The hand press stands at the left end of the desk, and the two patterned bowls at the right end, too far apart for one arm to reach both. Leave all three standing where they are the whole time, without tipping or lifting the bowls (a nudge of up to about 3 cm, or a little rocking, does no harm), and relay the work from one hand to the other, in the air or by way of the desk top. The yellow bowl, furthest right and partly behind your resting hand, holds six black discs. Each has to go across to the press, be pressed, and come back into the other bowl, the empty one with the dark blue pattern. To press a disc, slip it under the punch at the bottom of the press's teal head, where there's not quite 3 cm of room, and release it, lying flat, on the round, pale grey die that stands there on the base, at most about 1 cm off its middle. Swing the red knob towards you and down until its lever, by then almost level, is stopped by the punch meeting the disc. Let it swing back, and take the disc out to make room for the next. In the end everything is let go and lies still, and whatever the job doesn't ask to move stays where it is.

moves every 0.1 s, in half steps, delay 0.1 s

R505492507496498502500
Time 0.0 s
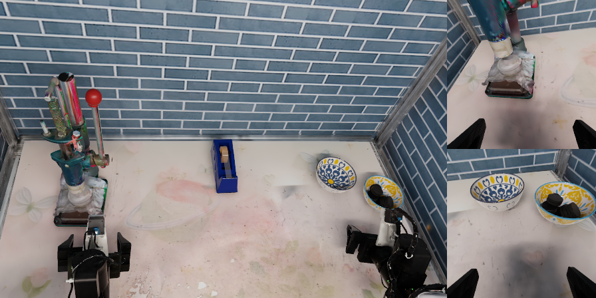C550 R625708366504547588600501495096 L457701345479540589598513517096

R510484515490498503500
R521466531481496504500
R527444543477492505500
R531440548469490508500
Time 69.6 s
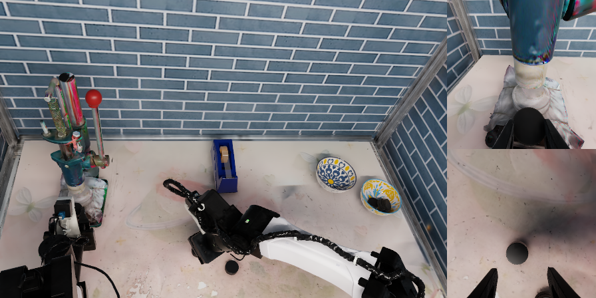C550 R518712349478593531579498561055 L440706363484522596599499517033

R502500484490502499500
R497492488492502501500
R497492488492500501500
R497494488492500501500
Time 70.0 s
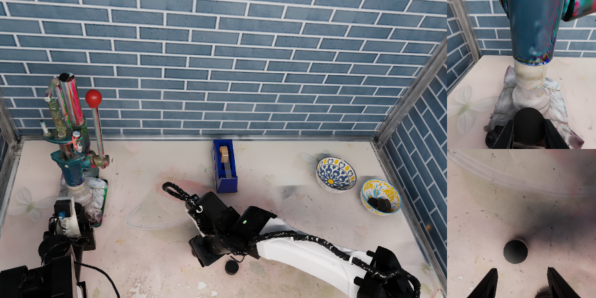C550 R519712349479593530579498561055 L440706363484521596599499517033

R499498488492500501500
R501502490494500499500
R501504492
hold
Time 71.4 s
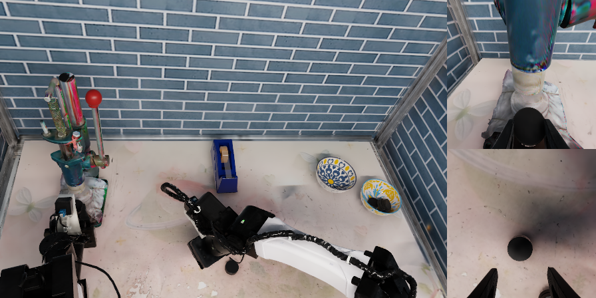C550 R518716347480595526579500561055 L440705366485519597599499515033

R482530514 L494516513
R482520514503500506500 L492514513494498499490
R482512516505500507500 L492510519494498499490
R484506516505500507500 L494510515494498499490
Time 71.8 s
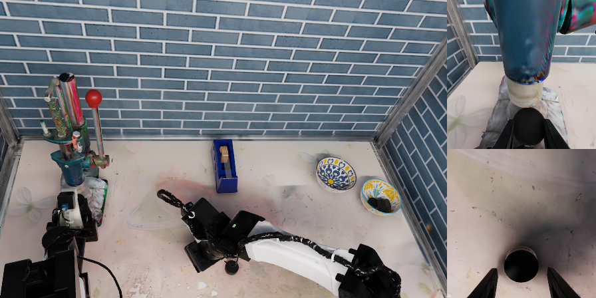C550 R517722348480595525579500561055 L440704369485519597599499515033

R490506513 L494510515
R493500509 L494512515
R495496507 L494512513
R497498508 L494514513
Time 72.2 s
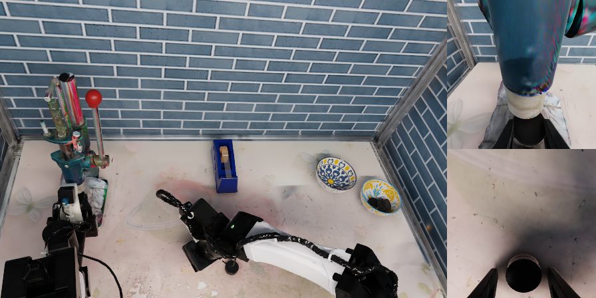C550 R516723349480594526579500561055 L439704372485520597599499515033

R495498507 L495516511
R497498506 L494518513
R500498504 L494516515
L494512515
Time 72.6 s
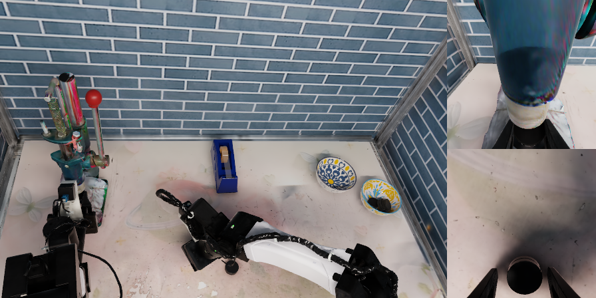C550 R515722349479594527579501561055 L439705374485520597599499516033

L497510512
L499510508
L499508506
L500508504
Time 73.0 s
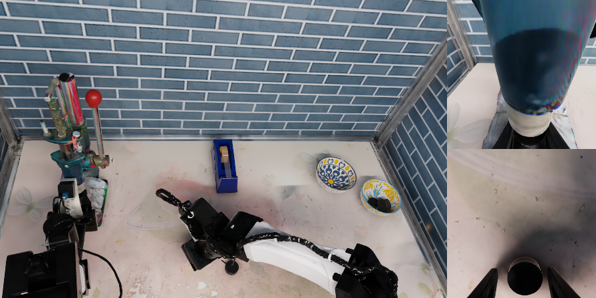C550 R515722349478594527579501561055 L438706375484520597599499516033

L500508504
L500506504
L500506502
L500504500
L500504500
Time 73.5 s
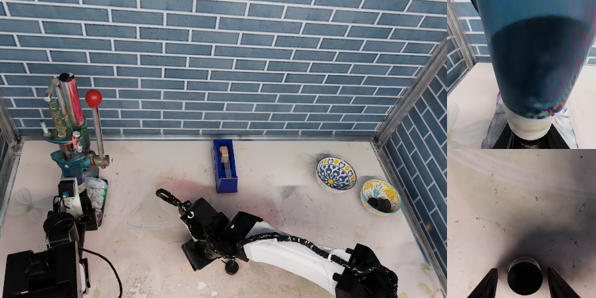C550 R515722349478594527579501561055 L438706376484521597599499516033

L500504500
L500504500
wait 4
L500504498
hold
R500500500500500500466 L500502498500500500518
R500500500500500500466 L500502498500500500518
R500500500500500500482 L500502498500500500513
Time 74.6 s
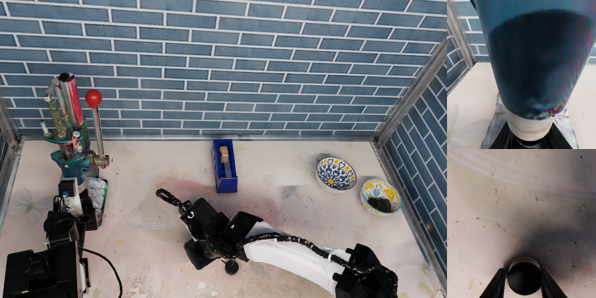C550 R515722349478594527579501561033 L438706376484521597599499516049

R500500500500500500489
R500500500500500500488
R500500500500500500488
R500480500 L504500482
R500458500 L506498466
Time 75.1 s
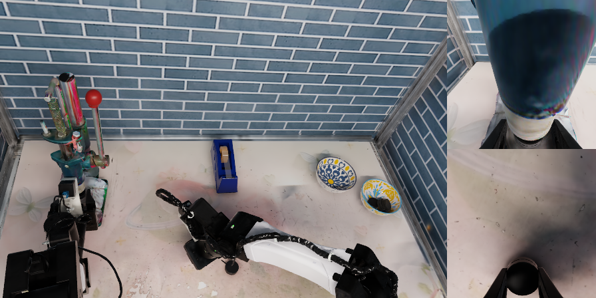C550 R515722349479594527579501561033 L438706376484521597599499516049

R513420506500502500490 L511496445
R525384513500506502490 L512490433
R573386531502516502490 L518470414
R621392550504526504490 L519434406
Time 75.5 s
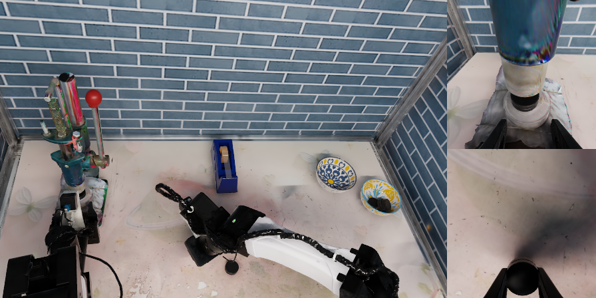C550 R517715350480595526580500560033 L442711365485526595599498516049

R656412563504534502490 L521372438510502503500
R665432566504538502490 L523332477512504503500
R656452563504536502490 L527320507508506503500
R650460560504536500490 L531342514496506500500
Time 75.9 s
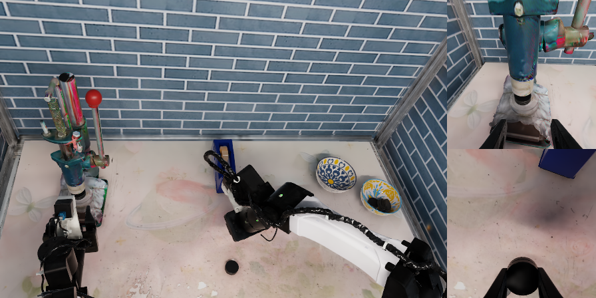C550 R544704361486594530590500543033 L444685359485516598599500515049

R643460565506534503490 L535370514486504496500
R642458573507534505490 L531388508478502495500
R644462573508534503490 L528388505478500495500
R642466575508532503490 L526380503478500495500
